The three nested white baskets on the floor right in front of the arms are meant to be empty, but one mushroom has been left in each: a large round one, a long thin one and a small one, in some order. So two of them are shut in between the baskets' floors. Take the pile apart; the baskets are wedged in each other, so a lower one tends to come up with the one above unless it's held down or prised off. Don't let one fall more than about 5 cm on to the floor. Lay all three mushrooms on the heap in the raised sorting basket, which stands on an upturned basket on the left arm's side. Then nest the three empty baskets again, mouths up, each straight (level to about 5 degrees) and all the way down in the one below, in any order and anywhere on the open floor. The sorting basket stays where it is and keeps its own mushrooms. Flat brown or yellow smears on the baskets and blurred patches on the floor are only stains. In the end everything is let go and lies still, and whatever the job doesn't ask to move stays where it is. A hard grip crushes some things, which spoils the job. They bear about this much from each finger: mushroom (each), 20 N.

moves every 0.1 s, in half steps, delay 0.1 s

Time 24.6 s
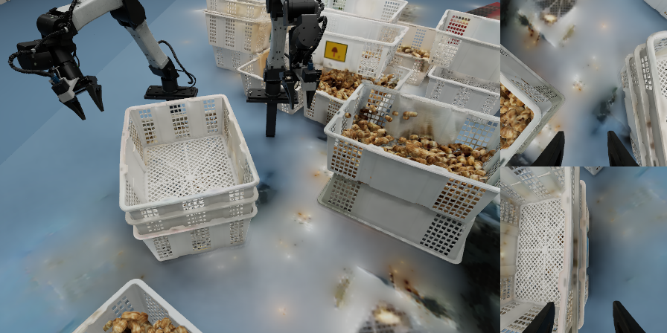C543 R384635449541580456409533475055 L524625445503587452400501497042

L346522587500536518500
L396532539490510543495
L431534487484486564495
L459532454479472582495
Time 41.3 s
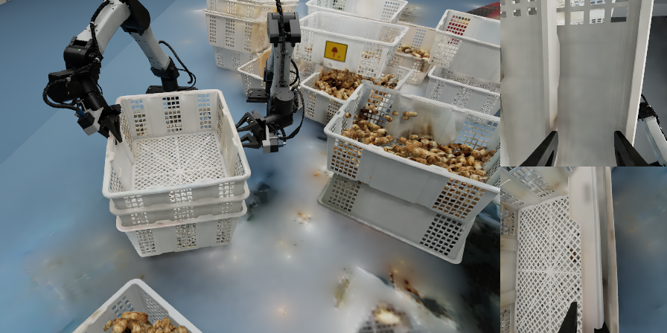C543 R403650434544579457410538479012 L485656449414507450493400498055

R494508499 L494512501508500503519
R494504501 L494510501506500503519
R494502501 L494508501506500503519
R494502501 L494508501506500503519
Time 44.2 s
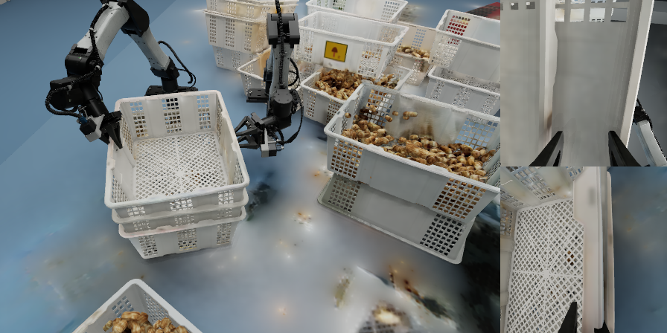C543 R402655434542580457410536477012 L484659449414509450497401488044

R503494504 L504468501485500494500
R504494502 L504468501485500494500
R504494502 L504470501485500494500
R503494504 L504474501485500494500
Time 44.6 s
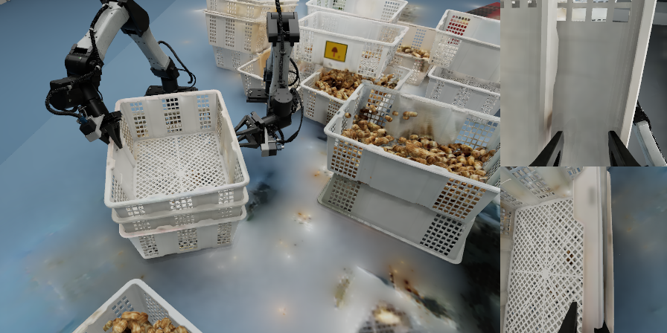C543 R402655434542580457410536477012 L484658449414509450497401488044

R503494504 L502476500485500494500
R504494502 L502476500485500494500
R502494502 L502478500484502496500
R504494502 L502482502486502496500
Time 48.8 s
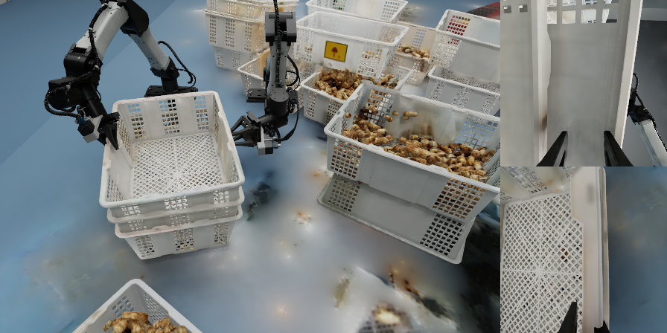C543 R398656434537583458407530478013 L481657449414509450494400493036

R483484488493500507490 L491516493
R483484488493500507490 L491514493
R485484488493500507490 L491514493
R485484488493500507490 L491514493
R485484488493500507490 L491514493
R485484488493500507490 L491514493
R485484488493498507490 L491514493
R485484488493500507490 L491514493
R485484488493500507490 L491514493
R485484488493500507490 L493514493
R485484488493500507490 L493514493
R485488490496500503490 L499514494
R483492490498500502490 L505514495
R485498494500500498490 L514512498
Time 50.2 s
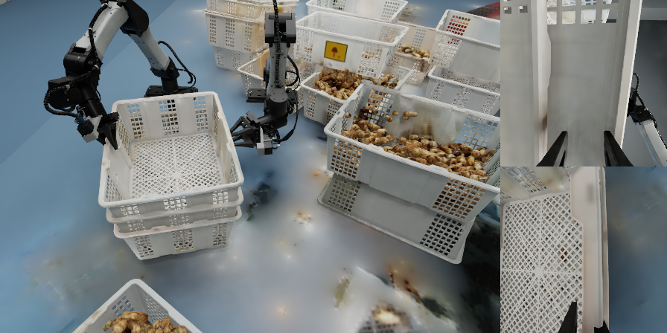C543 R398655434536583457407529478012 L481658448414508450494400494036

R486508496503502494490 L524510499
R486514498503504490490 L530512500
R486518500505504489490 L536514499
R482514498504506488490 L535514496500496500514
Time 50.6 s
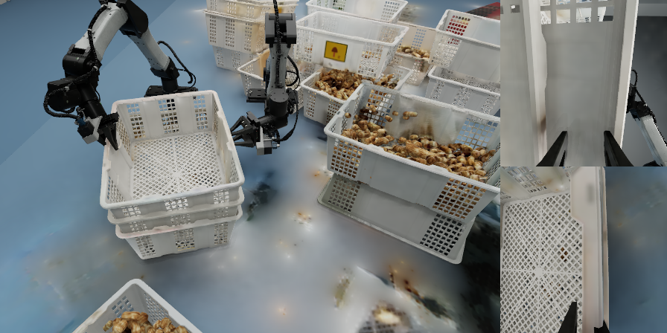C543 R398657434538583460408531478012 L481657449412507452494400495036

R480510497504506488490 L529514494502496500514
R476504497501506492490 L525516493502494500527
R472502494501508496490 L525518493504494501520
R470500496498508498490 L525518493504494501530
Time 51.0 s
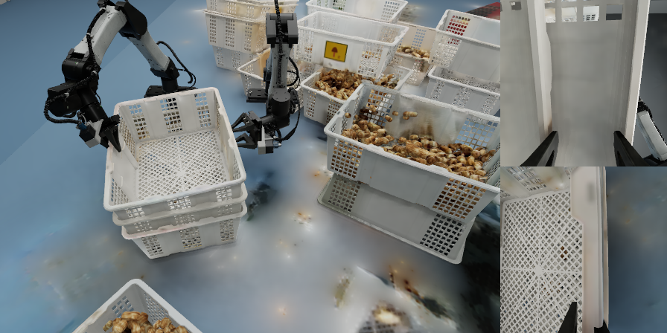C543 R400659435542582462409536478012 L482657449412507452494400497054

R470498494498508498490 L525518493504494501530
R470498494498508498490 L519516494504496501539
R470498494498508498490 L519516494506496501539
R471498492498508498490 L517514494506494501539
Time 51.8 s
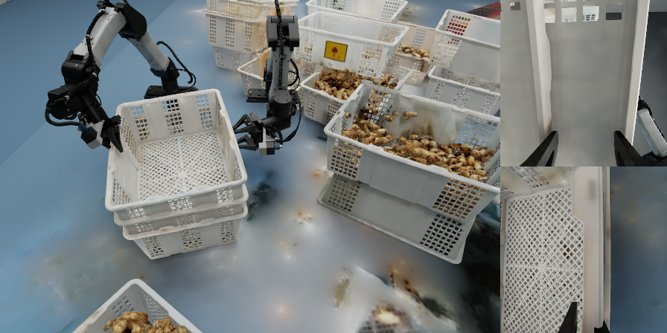C543 R401660436544582464411539478013 L483658449412506453494400498055

R473492488496508503490 L509506495506494499538
R473492490496508503490 L509506495506494501538
R473492490495508505490 L508506497506496501538
R473494490495508505490 L508506497506496501538
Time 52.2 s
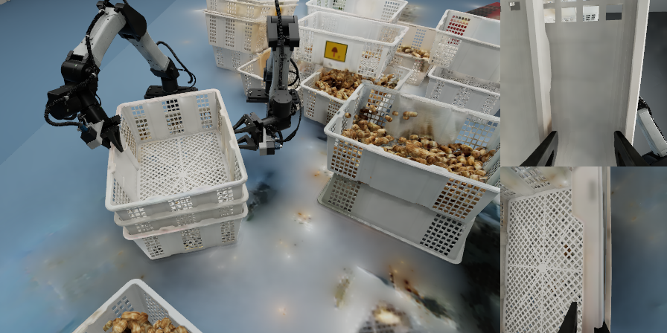C543 R401660435545582464411540478013 L483658449412506453494400498055

R473494490495508505490 L508506497506496499538
R473494490495508505490 L509506495506494499538
R473494490495506507490 L509506495506494499538
R473494490495508507490 L509506495506494501538
R473494490495508507490 L508506497506496501538
R477494491495506507490 L508506497506496501489
R481496491495506507490 L506506497506496499489
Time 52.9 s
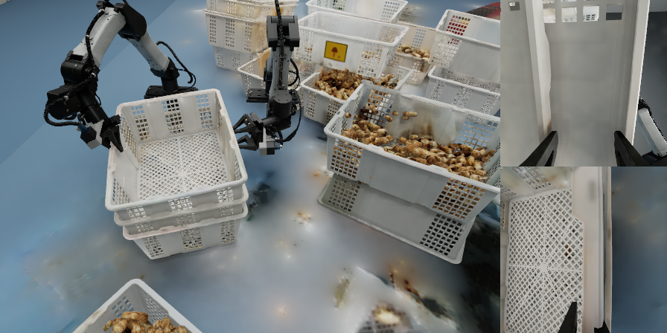C543 R401660436546581464411540478013 L483658449412506453494400498055

R485496494495506507490 L506506497506496499479
R501496494495504505490 L492508503506500499488
R521496497497502506490 L484516516510504499493
R531498498497500506490 L491522519512504500500
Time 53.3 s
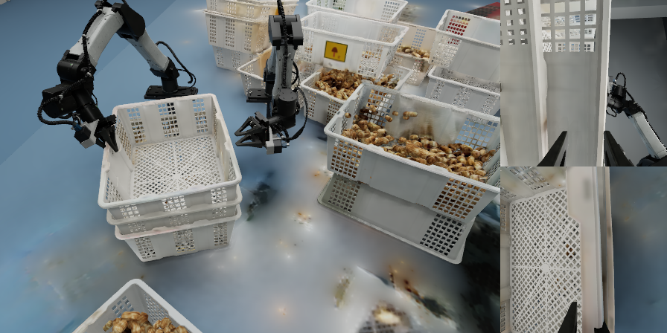C543 R397660436544581462410539480013 L487656447414504449495400500034

R532498500497500506490 L503520523512504500500
R534500500 L513520528512504500500
R534498500 L514520530512504500500
R535500507 L514522532512506500500
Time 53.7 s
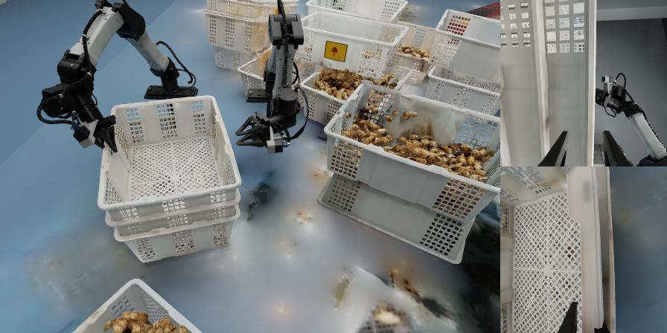C543 R397659435543581460410538480013 L490655447415504447495400500034

R535502509 L502524533512508500500
R533502508 L494524531512510500500
R533502508 L488524529512510500506
R530504506 L488524527512510500506
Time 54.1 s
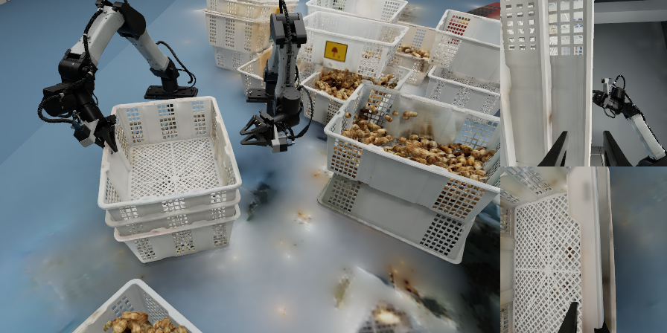C543 R397659435542581459409537480013 L491655448415504447495400500036

R526508505 L488524527512510500524
R522510505 L488524527512510500520
R520510505 L491522523510508499531
R518512504506498499490 L494518515508506501521
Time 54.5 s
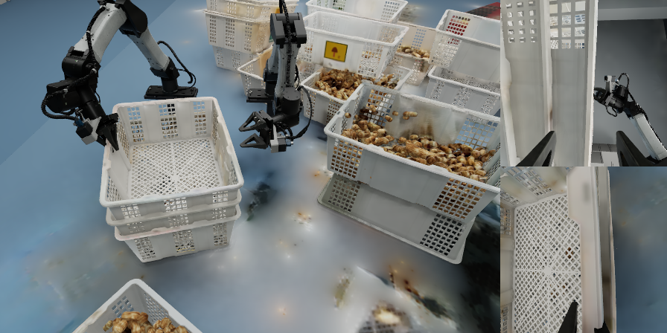C543 R398658435540581458408535480013 L490657450414506449494400497068

R513512508506498497490 L495510507504502501525
R513512510506498497490 L498506504502502500515
R513512510506498497490 L498506502502500500508
R511512509506498497490 L498504500
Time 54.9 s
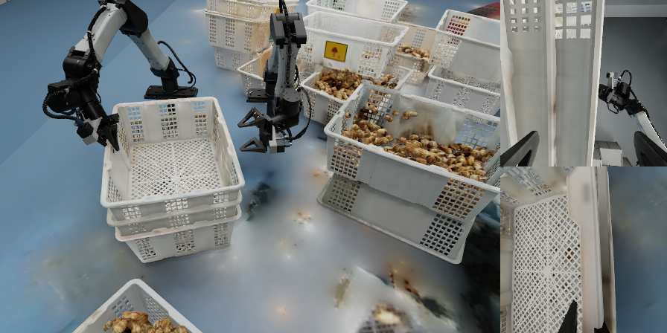C543 R398658435540581458408534480013 L490658451413507451495400496093

R511512509506498497490
R511512509506498497490
R511512509506498497490
R511512509506498497490
R511512509506498497490
R511512509506498497490
R509512511506498497490
R509512511506498497490
R509510511506498497490
R509510511506498497490
R509510511506498497490
R507510511506498497490
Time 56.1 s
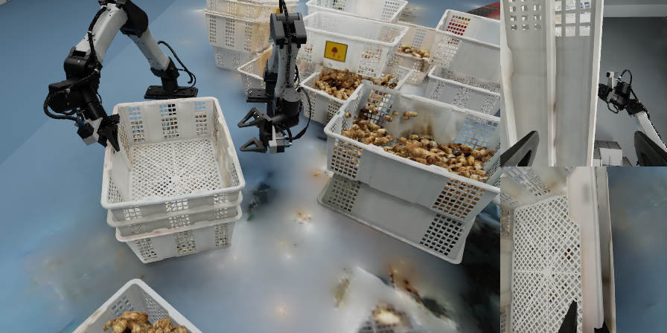C543 R399658434540582458408534480013 L490658451413507451495400496093

R507510511504498497490
R507510511504498497490
R507510511504498497490
R507508511504496497490
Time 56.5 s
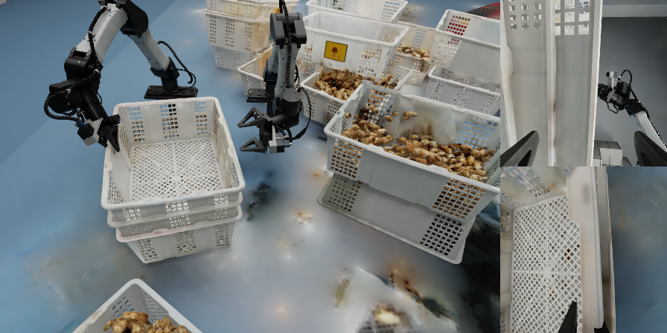C543 R399658434539582458408534481013 L490658451413507451495400496093

R507506511504496497490
R507506511504496497490
R507506511504496497490
R507506511504496497490
R507506511504496497490
R507506511504496497490 L498502500500500500489
R507506511504496497490 L496504499500500500489
R507506511504496497490 L494508497500500500470
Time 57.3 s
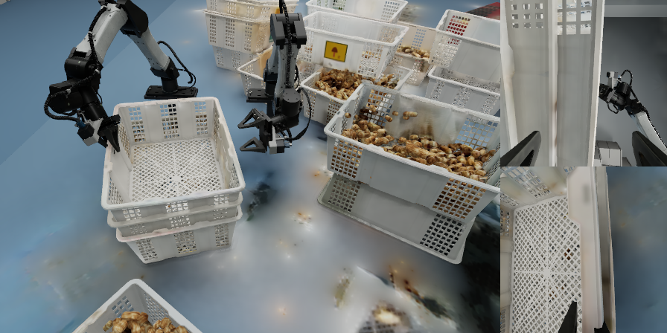C543 R399658434539582458408534481013 L490659451413507451495400495083

R507506509504496497490 L493508495500500500475
R505506509 L489508493498500500462
R505504507 L485506492496500499475
R505504507 L481504490496500499465
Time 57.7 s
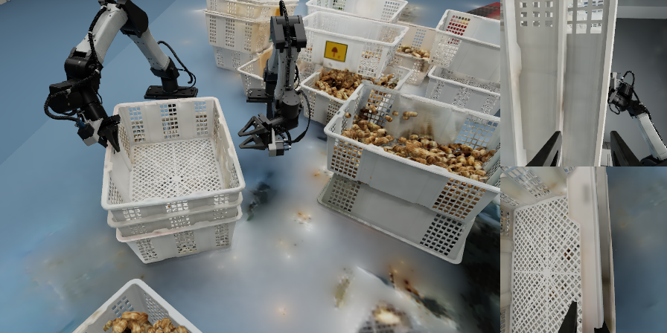C543 R399658434539582458408534481013 L489661451413508451495400493035

R505504507 L480502485494500499478
R505504507 L474498483494500499487
R505504507 L468494480494500499500
R505504507 L464492479492498501500
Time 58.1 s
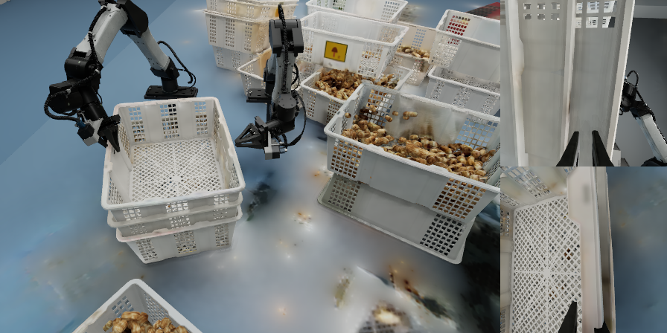C543 R399658434539582458408534481013 L486664451413509452494400492012

R505504507 L462490479492498501500
R505504507 L472496480494498501500
R505504507 L480496481494498499500
R503502506 L490496481492496499500
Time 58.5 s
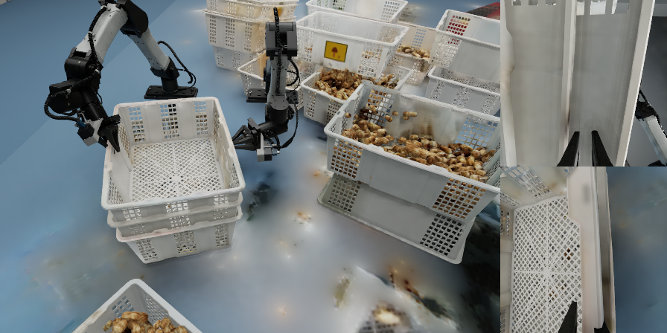C543 R399658434539582458408534481013 L481665450413509452494400492012

R503500504 L494498485492498499500
R502496502502498496490 L494496487492498501500
R498492500503500494490 L494492487492500501500
R496486498501500494490 L494486487492500501500
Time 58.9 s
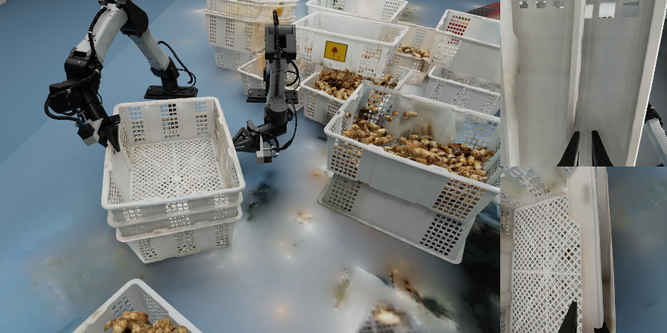C543 R399658434540582458408534480013 L481667449413509451494400492012

R495484495501502494490 L494484487492500499500
R493478495499502494490 L493484489492500499500
R491472493499502494490 L495486489492500499500
R489464493499502494490 L495486491494500499500
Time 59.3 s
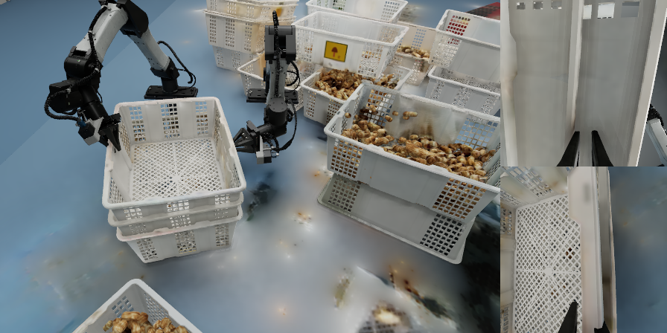C543 R400657435540582459409535480013 L481666449413509451494400493012

R489458493497502494490 L495486491494500499500
R489450493495502495490 L495488491494500499500
R489442491495504495490 L497486492494500499500
R489440491493504495490 L495486493494500499500
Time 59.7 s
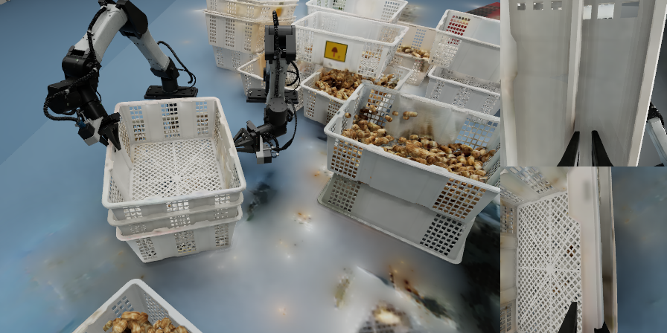C543 R400657435541583462409537481013 L481666449414509450494400492012

R488440486489504495490 L495486493494502499500
R486444482486504496490 L495486495494502501500
R486446480486502496490 L495486495494502501500
R487448478484502496490 L494486497492502501500
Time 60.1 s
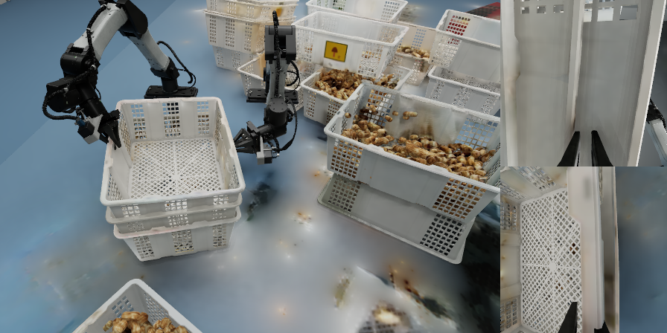C543 R400655436542584464409538483012 L481666448414509450494400492012

R487450478484502498490 L494486499494502501500
R487452476482502498490 L494486501494504501500
R487452476482502498490 L494486501494504501500
R487454476482502498490 L494488501494502501500
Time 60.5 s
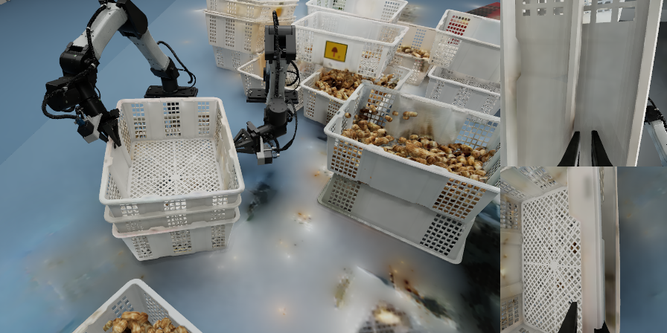C543 R400654437541584465409537483012 L481666447414509449494400493012

R489458476484502496490 L496490501494502499500
R492464481484502496490 L498492504
R494470481487502494490 L501496506
R498476484489502495490 L505502507
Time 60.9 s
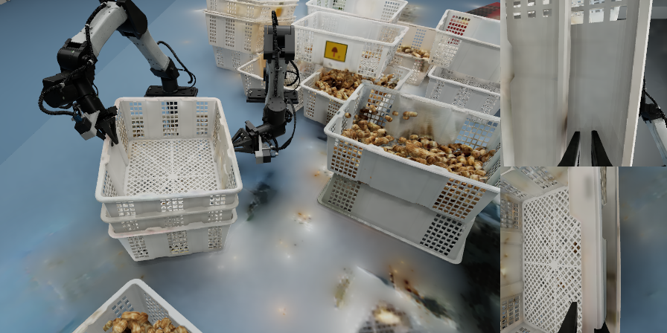C543 R399652436540584464409536482012 L480665447414507449494400496011

R500476484489502495490 L503502506
R502476484489502495490 L503502506
R504478484489500495490 L503502506
R504478484489500495490 L503502506
R504478484489500495490 L503502506
R504478484489500495490 L503502506
R504480484489500495490 L503504504
R506480485489500495490 L504506502
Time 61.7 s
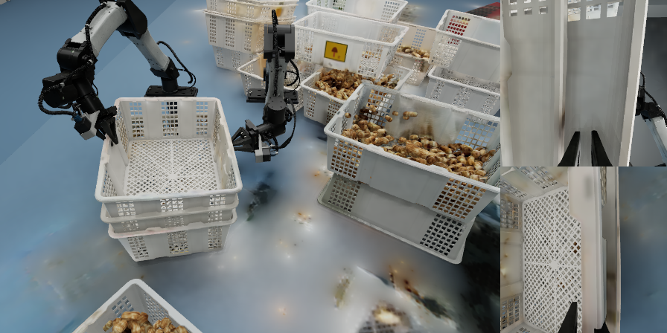C543 R399652436541584464409536482012 L480664448414507450494400497011

R506480487491500495490 L504508501
R506480487491500495490 L502508500
R506480487491500495490 L502508500
R505482489491500495490 L502508498
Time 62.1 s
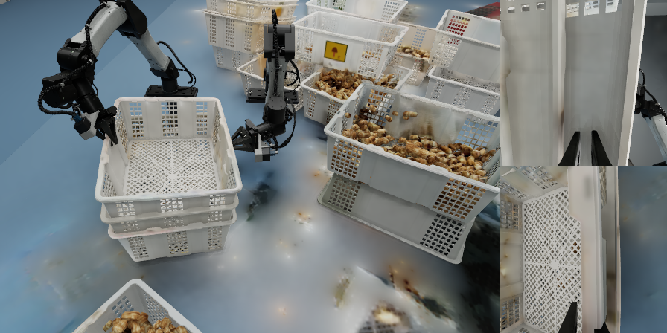C543 R399652436540584463409536482012 L480664448413507451494400497011

R507482489491500495490 L502508498
R507482491493498495490 L500508498
R509484493493498493490 L500508498
R508484497495498493490 L500508498
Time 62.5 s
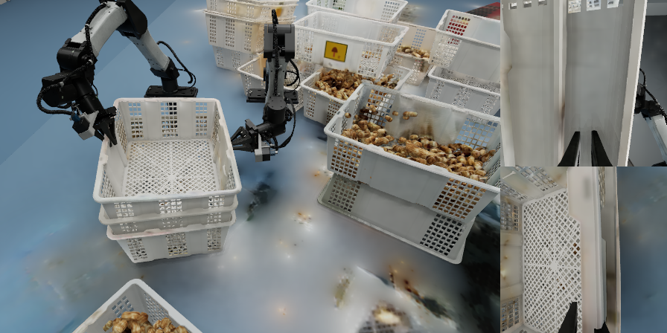C543 R398652435540583462408536483012 L480664448413507451494400497011

R510486497495496493490 L502508498
R510486497495496493490 L502506498
R510486499495496493490 L500506498
R510486499495496493490 L500506498
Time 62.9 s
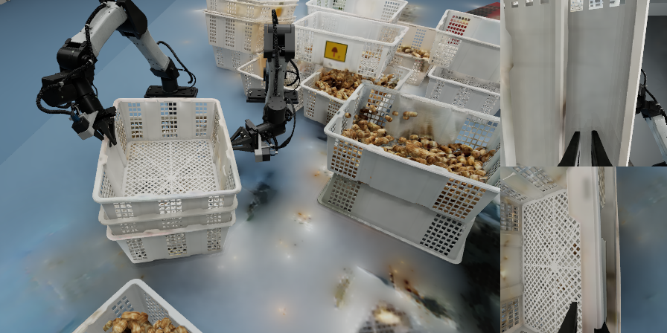C543 R398652434540583461408536483012 L480664448413507451494400496011

R510488499495496493490 L500504498
R510488499495496493490 L500504498
R510488499497496494490
R512490500497496494490
R512490502497496494490 L502502498
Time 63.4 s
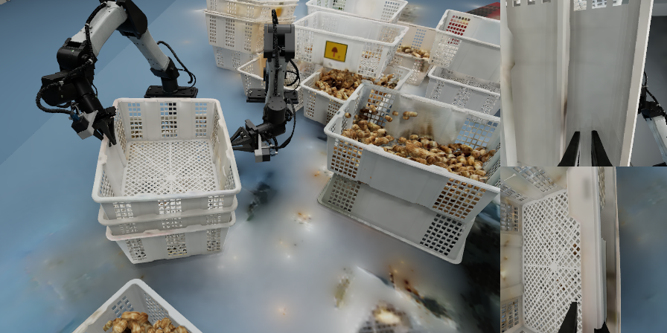C543 R398651434540583460408536483012 L480664448413507451494400496011

R512492502497496494490
R512494502499496494490
R512496502499496494490
R512496502499496492490
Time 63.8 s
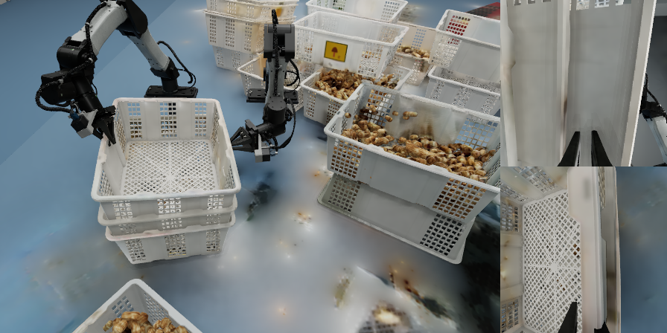C543 R398650434539583459408535482012 L480664448413507451494400496011

R512498502499496492490
R512500504501496492490
R514502504501496492490
R514502504501498492490
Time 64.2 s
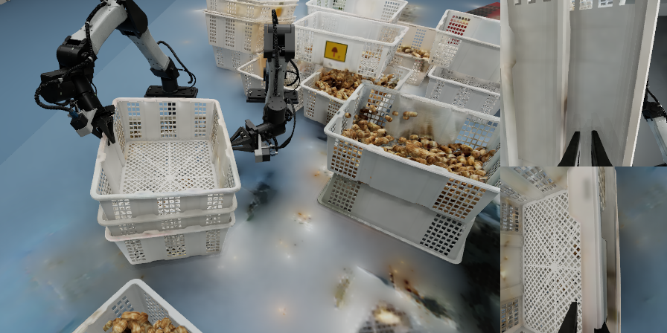C543 R398650434539582459408535482012 L480664448413507451494400496011

R512502504501498492490 L498496500502500500512
R512502504501498492490 L496490499502500500512
R512502504501498492490 L494484499500500500519
R512502504501498492490 L494476497498500502513
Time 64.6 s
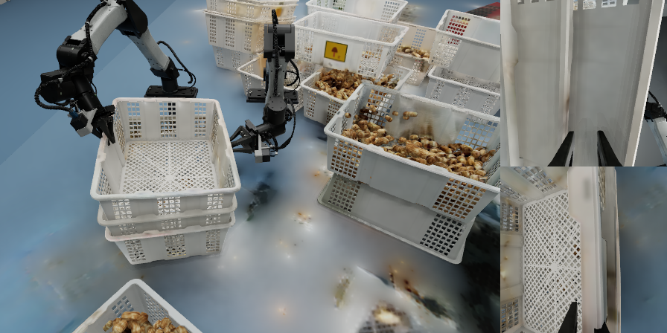C543 R398650434539582459408535482012 L480665448413508451494400494028

R512502504501498492490 L495470495496500501514
R514502504501496492490 L495466495496500501508
R514502504501496492490 L495462495496500501511
R512502504501498492490 L495458495494500501508
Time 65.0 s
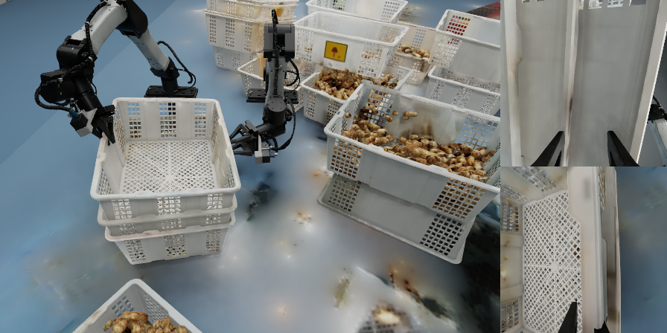C543 R398650434539582459408535482012 L480665448413509451494400493045

R512502504501498492490 L495458495494500501511
R512502502501498492490 L494460497494500501508
R512502502501498492490 L492460497494500501511
R514502504501498492490 L492454497492500501508
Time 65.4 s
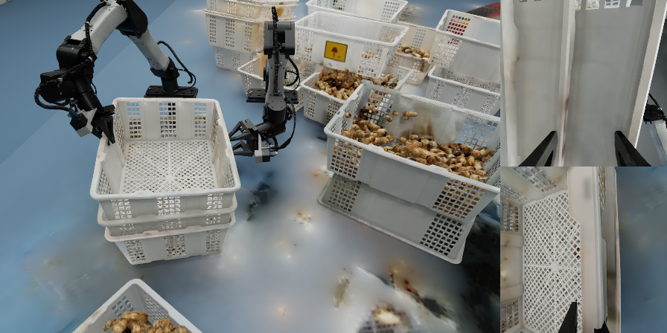C543 R398650434540582459408535482012 L480665448413510451494401491059

R514502504501498492490 L492450497490500501511
R514504504503498492490 L492444497488500502507
R513504506503498494490 L491440495484500502510
R513508508507498495490 L492444497484500502507
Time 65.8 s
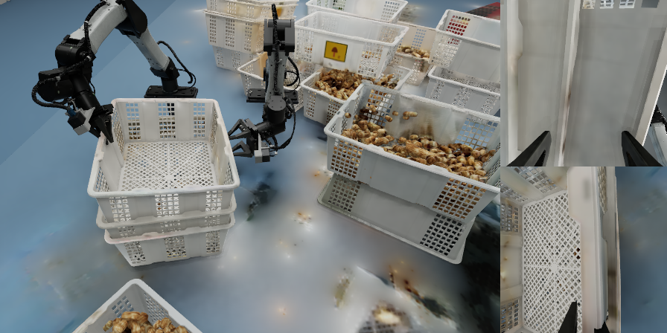C543 R397648433541580456409536481012 L479664448414511451493401489072

R513512510509498495490 L492444497486500502508
R513514512510498497490 L492442497484502502505
R513514512510498497490 L492442497484502502500
R510516513510498497490 L492442497482502502500
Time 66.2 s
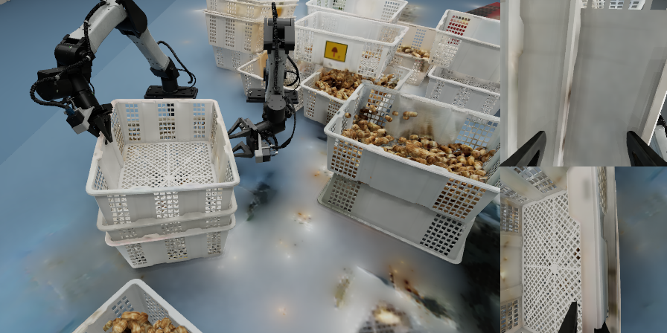C543 R397648432541579455409536480012 L480664448414512450493401487079

R510516513510498497490 L492442497482502502500
R511514511510500497490 L492442497482502502500
R509514509508500499490 L490442497480502501500
R509516511508500499490 L492448499482502502500
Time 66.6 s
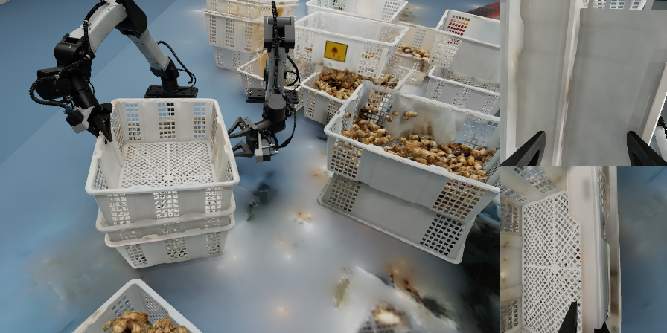C543 R397646432542579455409537480012 L480662447415512449493401488079

R509522511510498499490 L490460503484504502500
R506530513510498501490 L489474505488506502500
R504534513512498504490 L489480505490506503500
R504536513512498504490 L489482507492506503500
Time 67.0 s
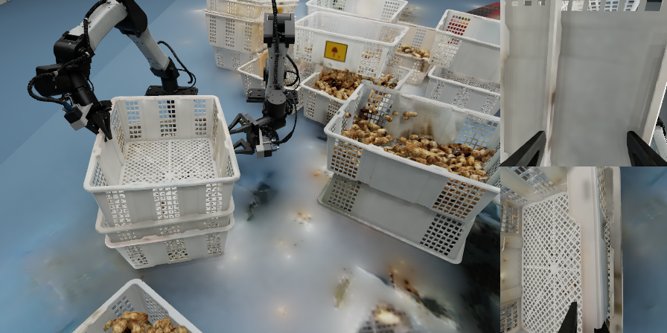C543 R398645432543578454410538480012 L480659446415510448493401491079

R504536513512498504490 L489484507492506503500
R504536513512498504490 L489486507492506501500
R502536514511498505490 L489490507494506501500
R502538514511498505490 L489492507496506499500
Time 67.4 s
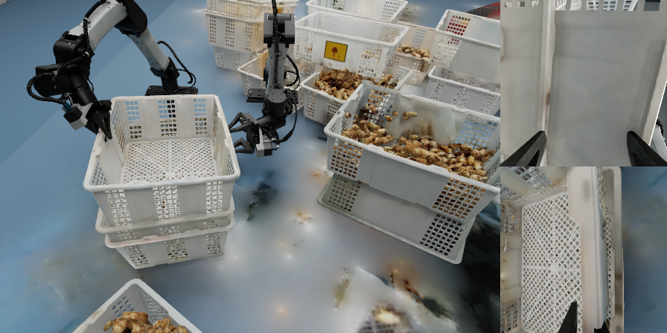C543 R398644432544577453410539480012 L480658446415508447494400493079

R502538514511498505490 L489494507496506499500
R502540514513498506490 L489496507496506499500
R502538514513498506490 L489496507496506499500
R502538514513498506490 L489496507498506500500
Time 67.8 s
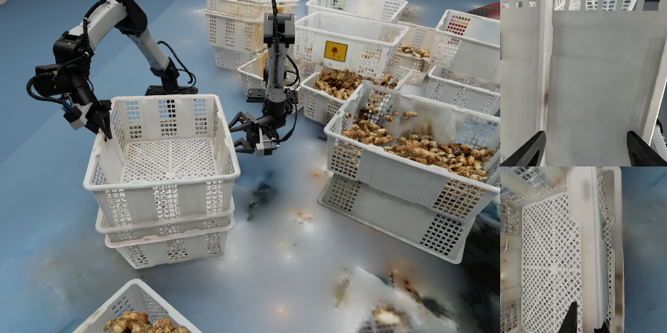C543 R398644432544577453410539480012 L480657446415508447494400494079

R502540514513498508490 L489498507498506500500
R502540514513498508490 L491498507498506500500
R502540514513498508490 L491498507498506500500
R502540514513498508490 L489498507498506500500
R502540514513498508490 L489498507498506500500
R502540514513498508490 L491498507498506500500
R502540514513498508490 L491498507498506500500
R498530512513498506490 L491498507498506500500
R497522510516498504490 L491500507500506500500
R491506505518500500490 L491500507500506500500
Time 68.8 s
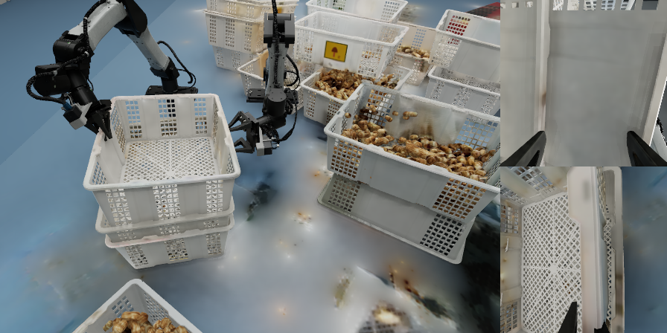C543 R398643432544577453410539480012 L480656446415507448495400496079

R488502498521502497490 L495506505
R488506496526504489490 L499514504508504499500
R486512496528506485490 L504528501512500498500
R490506503526506485490 L511532493514494498500
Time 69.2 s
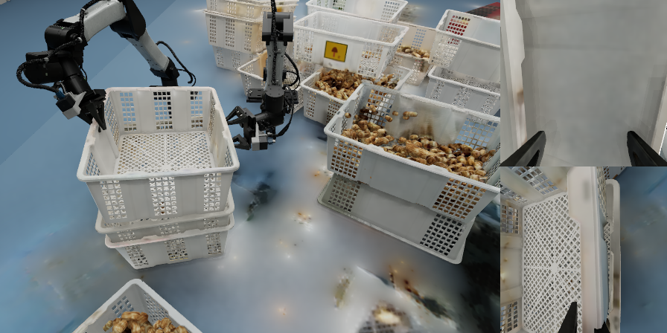C543 R397634429543578455410538479012 L476653449411503454495400502080

R491498511524506487490 L518532486514490498500
R492504515522504489490 L520528484512488498500
R490516515521504491490 L520524484510488499500
R486540512523504491490 L516520486508490499500
